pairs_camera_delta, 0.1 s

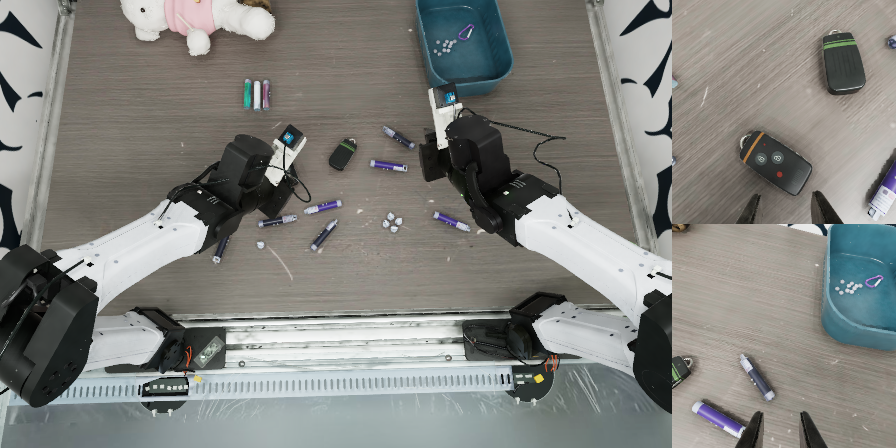R 167 -155 818, -19 -57 80, 96 -29 2, 22. L -98 -87 858, 32 -31 90, 78 62 -6, 32. Camera 861, 1 -29 -96

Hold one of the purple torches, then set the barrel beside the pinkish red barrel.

R: position x=-3 y=+3 z=-6 rotation rx=-1.0 ry=+2.0 rz=+1.5 grip=-1 | L: position x=+61 y=+38 z=+5 rotation rx=-10.9 ry=-2.5 rz=+23.0 grip=-1
